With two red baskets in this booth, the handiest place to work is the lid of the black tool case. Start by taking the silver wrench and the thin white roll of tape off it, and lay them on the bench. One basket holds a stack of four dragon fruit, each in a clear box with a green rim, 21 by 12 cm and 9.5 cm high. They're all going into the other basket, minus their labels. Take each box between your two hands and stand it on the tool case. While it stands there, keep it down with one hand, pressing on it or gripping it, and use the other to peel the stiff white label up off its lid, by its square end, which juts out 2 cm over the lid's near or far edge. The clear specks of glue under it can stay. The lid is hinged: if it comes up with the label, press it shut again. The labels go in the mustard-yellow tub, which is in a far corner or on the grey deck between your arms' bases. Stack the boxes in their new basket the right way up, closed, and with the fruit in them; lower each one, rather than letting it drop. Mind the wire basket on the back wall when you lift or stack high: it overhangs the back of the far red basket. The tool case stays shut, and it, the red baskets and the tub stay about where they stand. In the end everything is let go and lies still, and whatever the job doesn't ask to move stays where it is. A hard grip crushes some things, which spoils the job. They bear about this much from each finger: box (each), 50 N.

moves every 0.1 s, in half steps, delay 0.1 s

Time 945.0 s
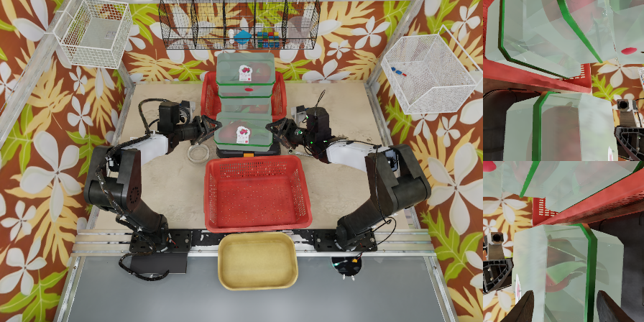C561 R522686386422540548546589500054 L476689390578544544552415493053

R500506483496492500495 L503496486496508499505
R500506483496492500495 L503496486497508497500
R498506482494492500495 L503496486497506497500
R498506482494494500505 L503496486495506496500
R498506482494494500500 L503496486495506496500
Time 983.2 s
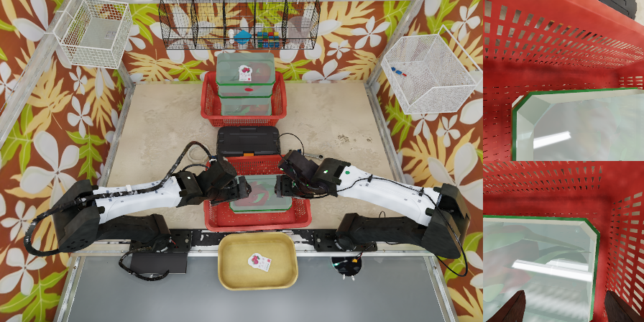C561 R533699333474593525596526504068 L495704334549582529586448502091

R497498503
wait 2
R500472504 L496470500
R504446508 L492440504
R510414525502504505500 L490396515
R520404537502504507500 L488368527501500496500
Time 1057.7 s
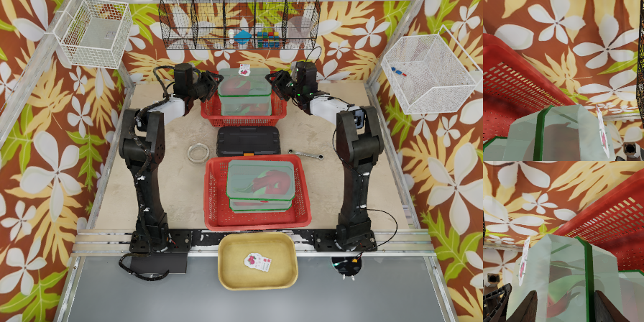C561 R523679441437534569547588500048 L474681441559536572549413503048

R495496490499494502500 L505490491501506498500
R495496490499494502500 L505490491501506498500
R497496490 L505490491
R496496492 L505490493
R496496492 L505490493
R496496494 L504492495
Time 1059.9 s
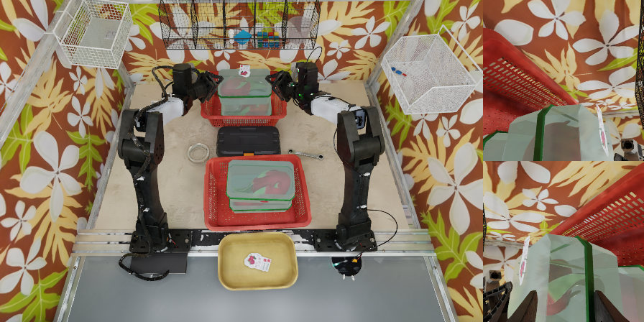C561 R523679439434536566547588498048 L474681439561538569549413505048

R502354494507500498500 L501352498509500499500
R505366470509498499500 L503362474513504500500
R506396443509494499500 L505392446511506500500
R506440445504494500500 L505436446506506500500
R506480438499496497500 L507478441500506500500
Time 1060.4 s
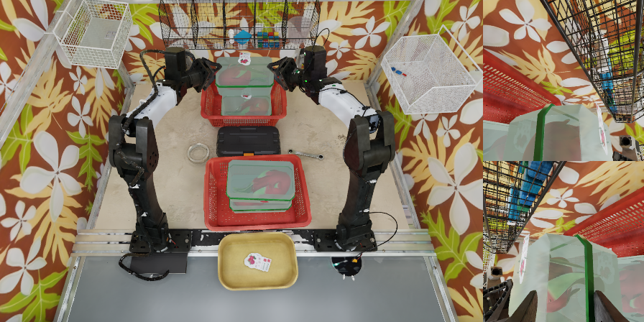C561 R524658431432535564545589500048 L475660432563536568548412502047

R507504436497496497500 L508504437497506501500
R506510443 L508512445
R507498441501496496500 L507498441502506501500
R508482439508496496500 L508484439506506500500
R506480449510496497500 L509482448508506501500
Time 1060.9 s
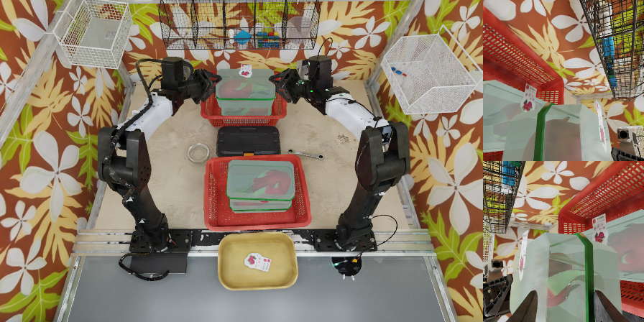C561 R525662417429540558546589495048 L476664418566541563548413506047

R508480445511496498500 L510480444508508501500
R507484441510494497500 L510484440508508501500
R506490449510496497500 L509492448506508500500
R505488446510494497500 L508490443506508500500
R504488442510494497500 L510490440506508500500
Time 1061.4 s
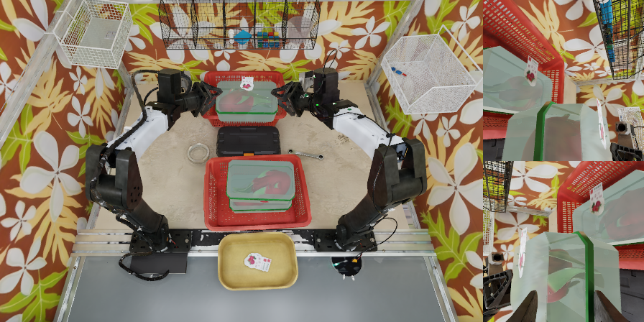C561 R526662402426540554546589496048 L477664404570542559548413505047

R505490451508494496500 L509494448506506500500
R504508455508496496500 L509512452504506500500
R506528462510496497500 L508532460504506500500
R506558479510498497500 L509560476504506501500
R502564501512500496500 L505568498508504501500
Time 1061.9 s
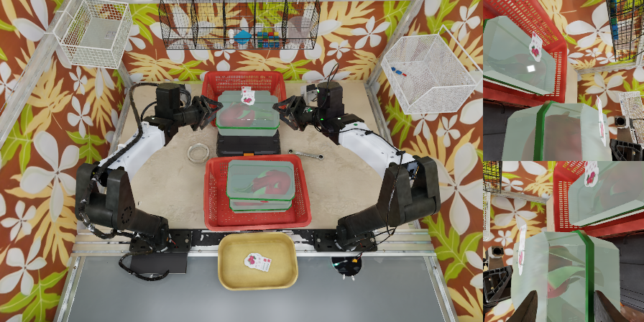C561 R527669388424543549546589493048 L478671390572544553549413506047

R501532522518502498500 L502536518513500500500
R501526532522504498500 L502530529517498500500
R501528537522504498500 L501530532517498500500
R501532537520504497500 L501538532515498499500
R501530537518504498500 L502536530515498501500
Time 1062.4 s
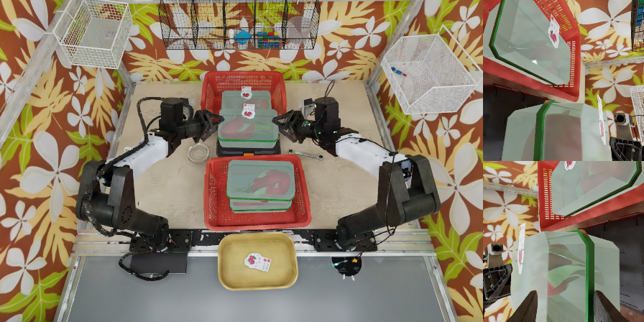C561 R527680387424543548546588493048 L478681388573544552549413506047

R502520535520504499500 L502524530515498499500
R502514535520504497500 L502518530515498499500
R502504535520504499500 L502508529515498499500
R503500533518504498500 L502506529515498501500
R503502533518504498500 L500506528513498500500
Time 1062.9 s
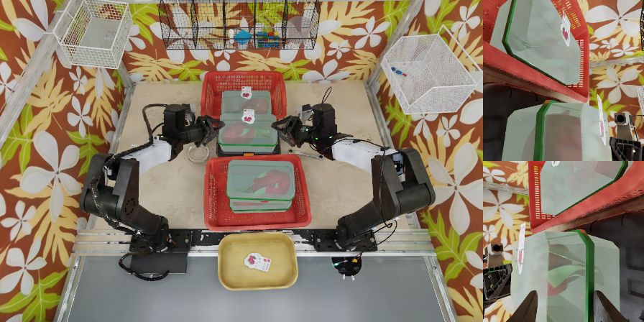C561 R527685387424543548546588494048 L478687389573544553549413506047

R503504533518504498500 L500508528513498500500
R502510530516504497500 L501514526511498500500
R502512529514504497500 L500518523509498499500
R503512527511504498500 L501516522506498500500
R502510524510504497500 L499514519
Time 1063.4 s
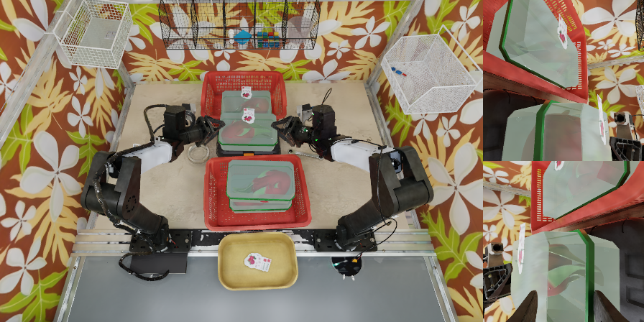C561 R527686388423541550546589498048 L478687390573541554549413501047

R502510522507504498500 L500514517
R502510522505504498500 L500514517
R502510522505504498500 L500514517
R502510522505504498500 L500514517
R503510520505504498500 L500514517
R503510520505504498500 L501514515
R503510520505504498500 L500514517
R503510520505504498500 L500514517
R503510520505504498500 L500514517
R503510520505504498500 L500514517
R503510520505504498500 L501514515
R503506520505504498514 L500514517
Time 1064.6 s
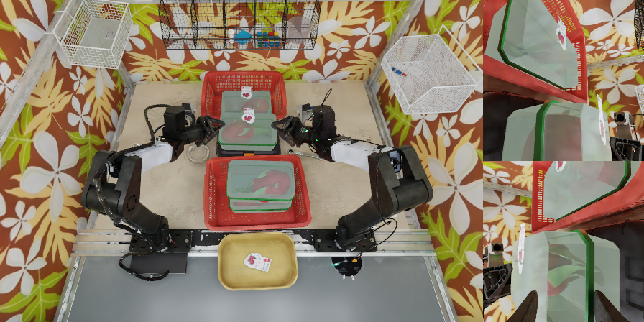C561 R527686388423540550546589499048 L478687390573541555549413501047

R503502520505504498506 L500514517
R507494522505506498520 L498516516
R512492524504508495514 L498516516
R521482525501508496517 L497516514
R531478526502512494508 L495516513497494501500
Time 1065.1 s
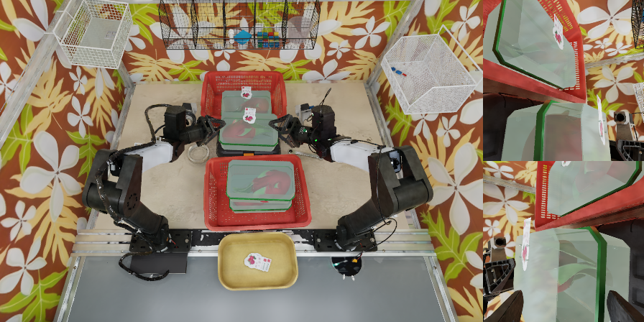C561 R526685387421539548545589502075 L479687391574540554548412498047

R545466527501512496500 L493514512497494501500
R557458530501512496500 L492512510497492503500
R555448535507514481495 L487510512497490503500
R550440542514518462495 L480508514498488506500
R551440547517522449494 L477510515498488506500
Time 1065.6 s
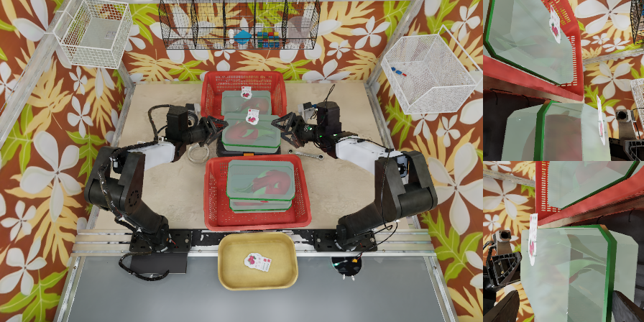C561 R528681385421545542549587498076 L482687390577538551545411498047

R553434552524526441500 L477512517499488508500
R557430553528526436495 L475516514498488510500
R563426555531528433500 L477520511498490510500
R566424558531528433495 L481520506497492509500
R580446553525532428500 L490508503499496504505
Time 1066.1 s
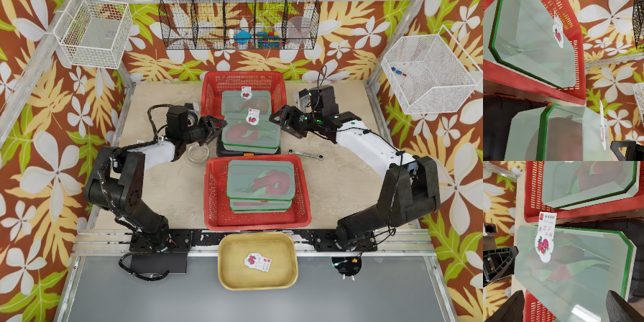C561 R525667386433558546569571510069 L481688391575539554548412498044

R591488547512538421500 L491508501
R597510542505542417500 L492508499496496500505
R587518547504542414495 L492510497494496500500
R580522553504542414495 L492510497494496500505
R558536562505540423495 L494512498494496500500
